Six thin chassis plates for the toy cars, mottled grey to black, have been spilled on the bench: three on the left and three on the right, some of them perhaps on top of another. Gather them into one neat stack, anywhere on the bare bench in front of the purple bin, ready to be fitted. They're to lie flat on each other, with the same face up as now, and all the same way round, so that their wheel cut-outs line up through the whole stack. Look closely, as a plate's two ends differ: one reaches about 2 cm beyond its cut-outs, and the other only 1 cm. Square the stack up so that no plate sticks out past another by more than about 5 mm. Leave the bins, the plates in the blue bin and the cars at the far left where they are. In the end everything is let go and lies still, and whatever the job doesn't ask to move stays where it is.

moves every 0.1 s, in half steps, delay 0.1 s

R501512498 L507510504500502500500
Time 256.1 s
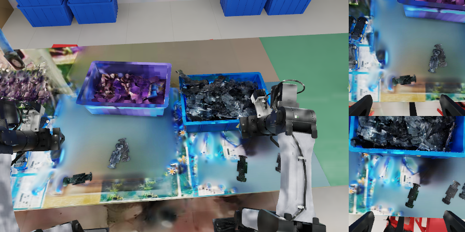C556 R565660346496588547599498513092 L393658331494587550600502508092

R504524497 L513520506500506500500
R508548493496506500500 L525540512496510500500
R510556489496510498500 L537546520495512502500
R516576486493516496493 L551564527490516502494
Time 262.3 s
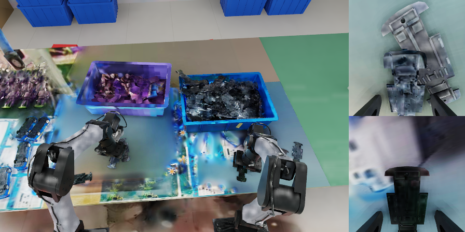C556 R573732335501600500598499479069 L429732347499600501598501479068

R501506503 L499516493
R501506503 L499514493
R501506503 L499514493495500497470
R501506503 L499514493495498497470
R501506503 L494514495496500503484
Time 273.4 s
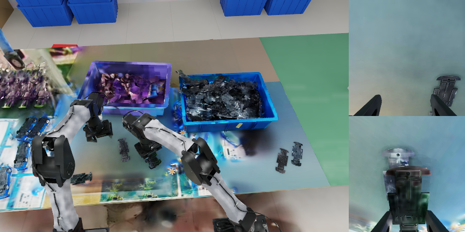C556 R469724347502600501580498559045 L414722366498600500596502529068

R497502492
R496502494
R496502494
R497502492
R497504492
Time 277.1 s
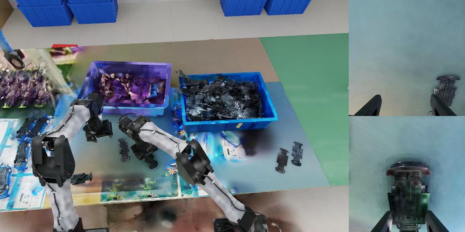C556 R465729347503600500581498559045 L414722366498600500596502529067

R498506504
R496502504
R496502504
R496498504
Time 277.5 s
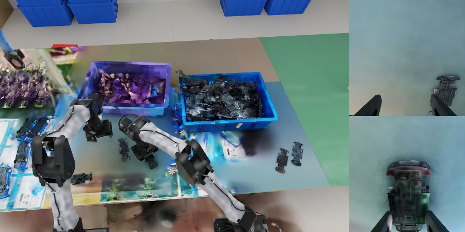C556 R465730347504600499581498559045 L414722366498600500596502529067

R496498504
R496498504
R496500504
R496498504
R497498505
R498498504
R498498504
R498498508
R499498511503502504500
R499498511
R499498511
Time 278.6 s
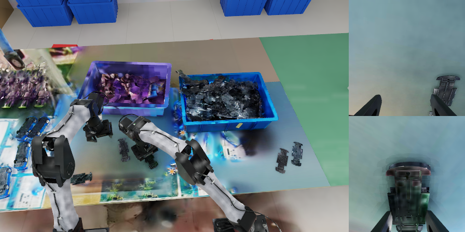C556 R465730347503600499581498559045 L414722366498600500596502529067

R498494508
R498494508
R498494508
R499494506
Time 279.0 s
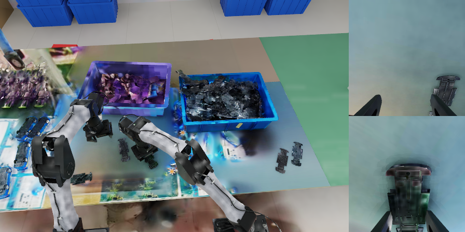C556 R464731347503600500581498558045 L414722366498600500596502529067

R501494507
R501494507
R501492507
R498490508
R498492508
R498490508
R498490508
R498492508
R498490508
R498492508
R498490508
R498490508
R498492508
R498492508
R498490508
R500492509
R500492509
R498490508
R498490508
R498490508501502503534
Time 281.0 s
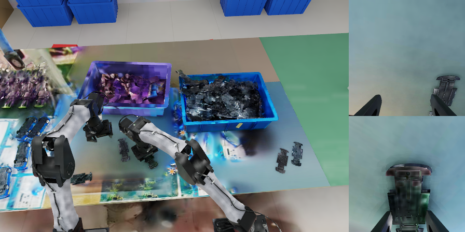C556 R464731347503600499581498558045 L414722366498600500596502529067

R498490508501502503534
R498490508501502503520
R498490508
R498490508
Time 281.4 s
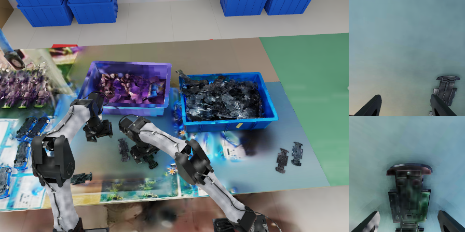C556 R464731347503600499581498558078 L414722366498600500596502529067

R499492506
R500494504
R503496504
R500480504503500504500
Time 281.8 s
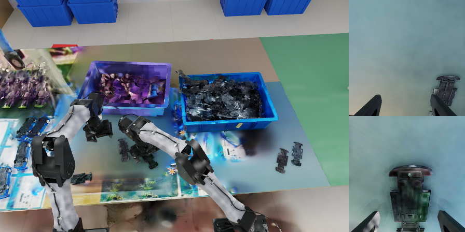C556 R464730348502600500581499558078 L414722366498600500596502529067

R496464507505500507500
R496442509508500511500
R492418512513500515500
R505400498513500515500
R519384485513498515500
R563386467512500512500 L509496495502502501500
R597404457510500512500 L517492493500506500500
R629430459509500509500 L538494485500506500500
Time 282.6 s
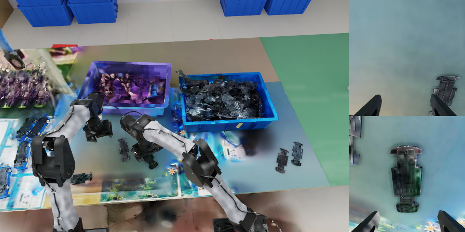C556 R470720343500600501581499558078 L414722366498600500596502529067

R641444476510502512500 L560496478500508500500
R647456488512504512500 L588504466500508500500
R648464490512504512500 L604512456502506501500
R648470490513508511500 L596512465506498501505
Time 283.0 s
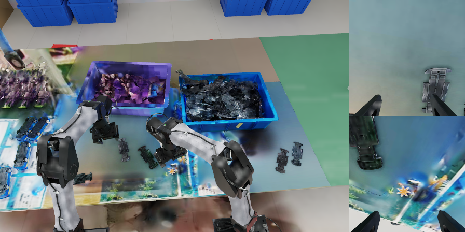C556 R499715335501600499586499552078 L426726360497600494597504523067

R649474491513510509500 L582506483512490499505
R653480493512518508500 L553502502517484497500
R656484495511522505500 L532504507517484497500
R658490496509530504495 L516504508514486498500
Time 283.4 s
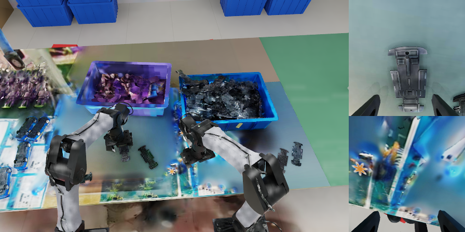C556 R522713334500600500592500540078 L436730356496600494597505524071

R659494494508534502495 L510498512514490498500
R659498494508540502500 L507496512514494498500
R659500494507544499500 L506498510513498497500
R660504496507546499500 L505498507510498498500
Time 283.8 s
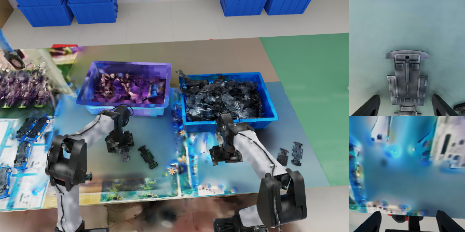C556 R550713334500600500599500512073 L437732357497600495596504529071

R659506498505546498500 L505502507510500498500
R659510503506544496500 L505506507510500498500
R658516509504540497500 L504512506507500499500
R660520523504532496495 L503516504
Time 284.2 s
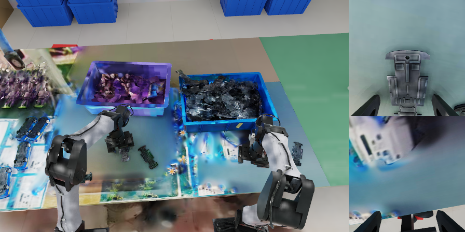C556 R580716332499600498597500474073 L437732356497600496596504529071

R667516538507528495495 L504520502504500500500
R665516546509518491500 L504520502
R661522548509512491500 L504520502
R631528547506500492500 L504520502
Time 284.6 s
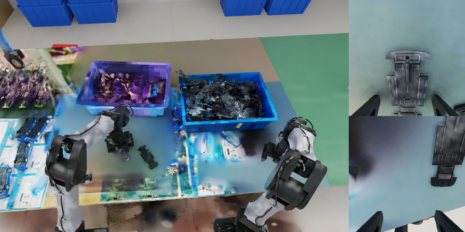C556 R606721338498600497590501456069 L437732356497600496596504529071

R607530546506494492500 L504520502
R568528538504488493500 L504520502
R545526531504486493500 L504520502
R528518520504488493500 L504520502
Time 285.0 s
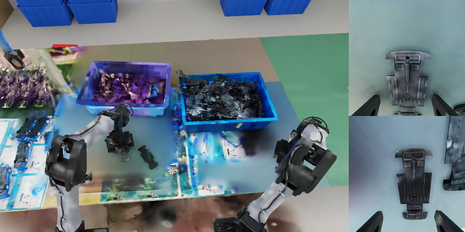C556 R618728343497600498590501456069 L437732356497600496596504529071

R521512512504490491500 L504520502
R520502510504492491500 L504520502
R516498508504492491500 L504520502
R513498504504494493500 L504520502
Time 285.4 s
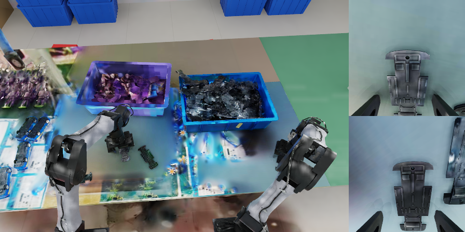C556 R619730345498600498590501457069 L437732356497600496596504529071

R513498502503494495500 L504520502
R511498501503494495500 L504520502
R511498501501494494500 L504520502
R511498501501494494500 L504520502
R511498501501494494500 L504520502
R509498500501494494500 L504520502
R511498501501494494500 L504520502
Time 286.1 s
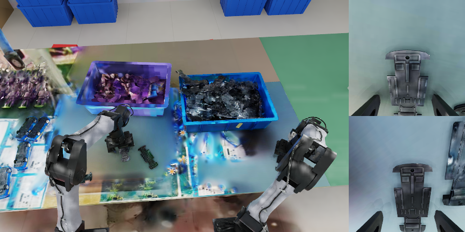C556 R619730345499600499591501457069 L437732356497600496596504529071

R509498500502496496500 L504520502
R507498499 L504520502
R507498499 L504520502
R508498497 L504520502
R508498497 L504520502
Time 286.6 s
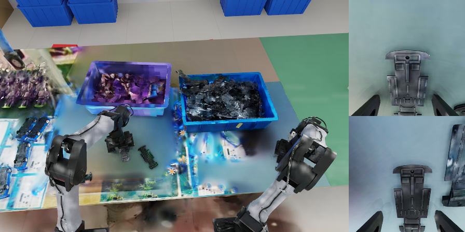C556 R619730345499600499591501458069 L437732356497600496596504529071

R508498497 L504520502
R506498496 L504520502
R506498496 L504520502
R505498498 L504520502
R505498498 L504520502
R505498498 L504520502
R505498498 L504520502
R505498498 L504520502
R505498498 L504520502
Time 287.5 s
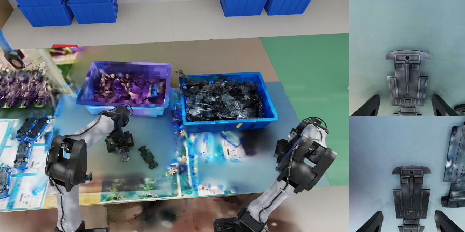C556 R620730345499600500591500459069 L437732356497600496596504529071

R504498497 L504520502
L504520502
L504520502
L504520502
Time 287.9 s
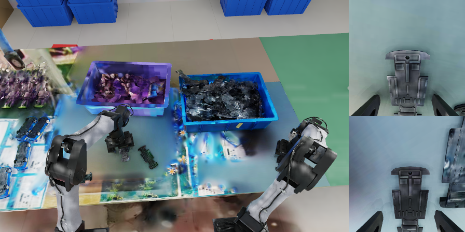C556 R620730345500600500591500459069 L437732356497600496596504529071

L504520502
R499502493 L504520502504500500466
R499504488499498497500 L504520502504500500466
R497508487 L498518499503500504481
R498508490 L498512495500500504493
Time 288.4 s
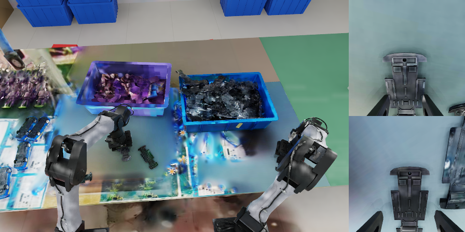C556 R620731344499600500591500460069 L438732358499600498596502529045

R500504496 L496512494501500503493
R503504499 L496512494500498504493
R502508496 L497496501505498503490
R500510496 L499478506509498500490
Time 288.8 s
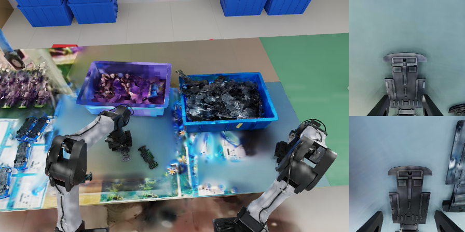C556 R620732345500600500592500460069 L438732358499600498596502529045

R498512495497500501500 L502454514517500497490
R494516490 L505430521524500496504
R494516490 L509406518524500496500
R494516490 L513390511521502497490
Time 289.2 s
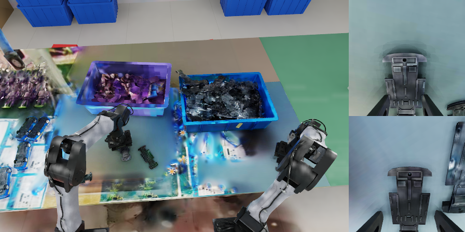C556 R620732345500600500592500460069 L438730358499600500596501529045

R494516490 L541394485513502500490
R494516490 L567400455506500501490
R494516490 L594428426499492502504
R494516490 L604454411494482504500
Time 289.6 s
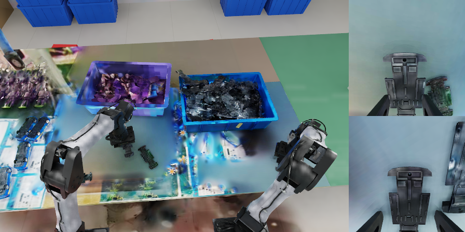C556 R620732345500600500592500460069 L448719355500600505596498527045

R494516490 L586486429491464505490
R494516490 L565508450491450505490
R494516490 L535518479493448505490
R494516490 L520528496491450505504
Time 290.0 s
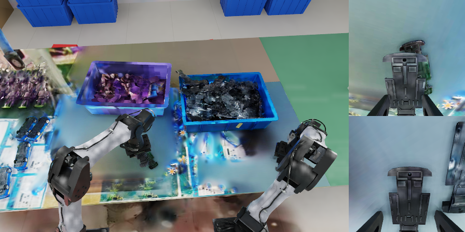C556 R620732345500600500592500460069 L462719346499600501593500538045

R494516490 L512524504494466504500
R494516490 L509512504496478503490
R494516490 L506500505500488500490
R494516490 L506494505503494499490
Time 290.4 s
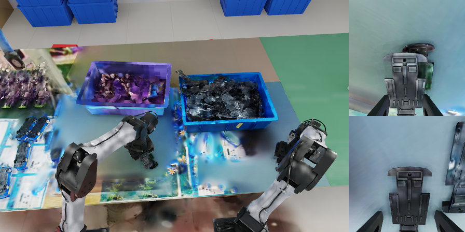C556 R620732345500600500592500460069 L463724346497600497585504553045

R494516490 L505494503502496501504
R494516490 L505494503
R494516490 L505494503502500501490
R494516490 L505494503
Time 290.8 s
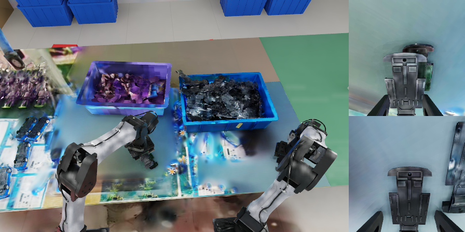C556 R620732345500600500592500460069 L463724346497600497584504554045

R494516490 L505494503
R494516490 L505494503502500501504
R494516490 L505494503
R494516490 L504494502500500500490
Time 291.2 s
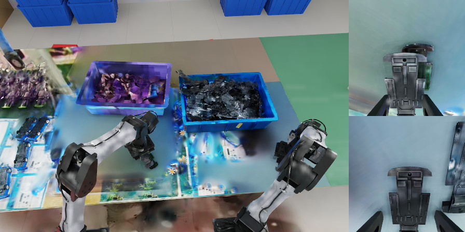C556 R620732345500600500592500460069 L463724346497600497584504554045

R494516490 L502496501
R494516490 L502496501
R494516490 L501498498500500500504
R494516490
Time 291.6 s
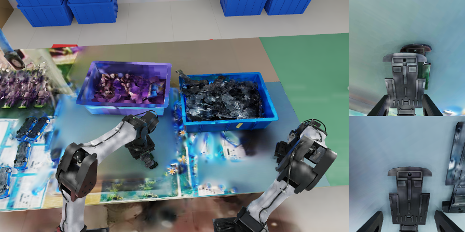C556 R620732345500600500592500460069 L464724347498600498584503554045

R494516490 L509504504499500502490
R494516490 L516512508
R494516490 L522520511500498500490
R494516490 L519522507499498502504
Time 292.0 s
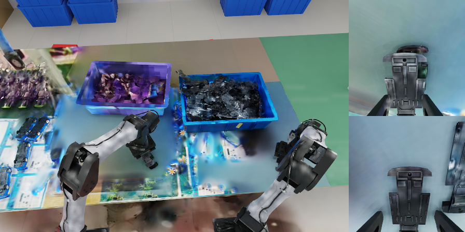C556 R620732345500600500592500460069 L465726348497600497584504554045

R494516490 L516520508
R494516490 L514516512503498499490
R494516490 L511512510
R494516490 L511508510505498498490
